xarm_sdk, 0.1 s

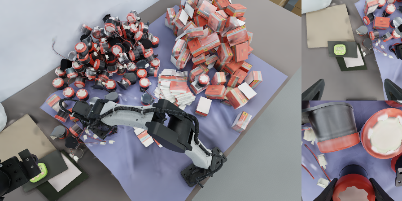R 353 42 38, 16 6 -99, 35 -94 0, 50. L 278 279 299, 46 1 -89, 0 -100 -2, 94. Camera 54 0 800, 37 -23 -90, -53 -85 0
right.set_servo_cartesian([353.0, 41.9, 38.4, -179.8, -9.8, 20.7])
right.set_gripper_position(448)
left.set_servo_cartesian([278.4, 279.2, 299.2, -179.0, -27.3, -0.5])
left.set_gripper_position(849)

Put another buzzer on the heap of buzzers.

right.set_servo_cartesian([357.9, 42.0, 29.5, -180.4, -11.0, 20.7])
right.set_gripper_position(397)
left.set_servo_cartesian([278.3, 279.1, 299.3, -179.0, -27.3, -0.5])
left.set_gripper_position(850)
